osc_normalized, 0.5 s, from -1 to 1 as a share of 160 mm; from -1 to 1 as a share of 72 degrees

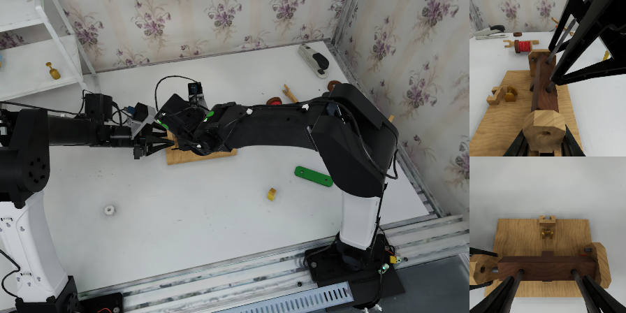R 360 -25 103, 70 -3 -71, -4 -100 0, 72. L 382 60 65, -5 -97 -25, -100 5 -1, 32. Camera -115 -8 712, 52 -12 -84, -21 -98 0

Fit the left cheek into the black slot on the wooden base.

[0.000, 0.000, 0.000, 0.000, 0.000, 0.000, 0.35, 0.004, 0.006, -0.008, 0.003, -0.003, 0.002, 1.00]
